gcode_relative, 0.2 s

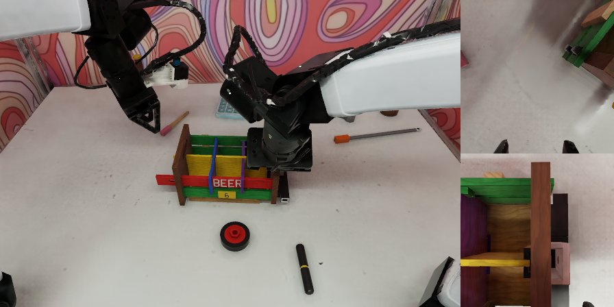R 276 -106 100, 49 -4 -87, -7 -100 0, 55. L 379 143 122, 12 -21 -97, -86 -51 0, 37. Camera -127 -34 495, 74 2 -68, 0 -100 -3

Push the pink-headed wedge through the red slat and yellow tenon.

T1 G91 G1 X-4.0 Y0.5 Z7.6 A0.0 B-0.1 C0.1 S55.9
T2 G91 G1 X24.7 Y5.5 Z2.1 A0.3 B0.0 C7.9 S38.3
